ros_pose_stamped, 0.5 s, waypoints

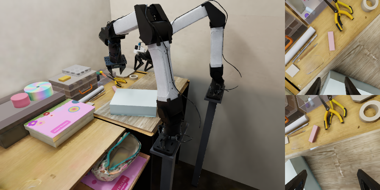R 385 -45 115, 44 27 -86, -7 -94 -34, 89. L 418 119 132, 28 -23 -93, -54 -84 4, 44. Camera -251 718 489, 55 -68 -48, -77 -63 0
right_pose: {position: {x: 0.3850, y: -0.0448, z: 0.1149}, orientation: {x: -0.961, y: 0.073, z: -0.216, w: 0.159}}
right_gripper: {position: 0.0889}
left_pose: {position: {x: 0.4183, y: 0.1187, z: 0.1323}, orientation: {x: 0.944, y: -0.276, z: 0.168, w: 0.072}}
left_gripper: {position: 0.0443}

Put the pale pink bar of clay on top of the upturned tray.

right_pose: {position: {x: 0.4825, y: -0.1209, z: 0.0722}, orientation: {x: -0.983, y: -0.109, z: -0.146, w: 0.015}}
right_gripper: {position: 0.0847}
left_pose: {position: {x: 0.4780, y: 0.0853, z: 0.0366}, orientation: {x: 0.960, y: -0.237, z: 0.143, w: 0.036}}
left_gripper: {position: 0.0453}
